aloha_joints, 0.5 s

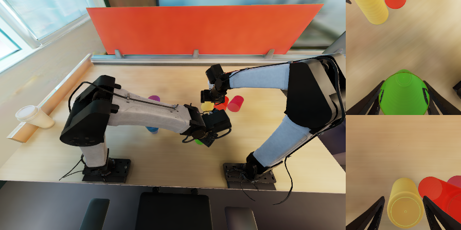R joints 22 101 63 -30 9 20, 376 -188 68, 41 0 -91, 0 -100 0, 78. L joints -76 114 81 -33 -17 -32, 158 -126 72, 37 -30 -88, -65 -76 -1, 74. Camera -86 -1 567, 58 4 -82, 4 -100 -2
[-1.325, 1.991, 1.406, -0.573, -0.289, -0.566, 0.78, 0.383, 1.767, 1.104, -0.515, 0.159, 0.344, 0.82]

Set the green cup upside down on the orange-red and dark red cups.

[-1.184, 1.762, 1.283, -0.470, -0.079, -0.607, 0.72, 0.312, 1.612, 1.221, -0.685, -0.055, 0.382, 0.87]
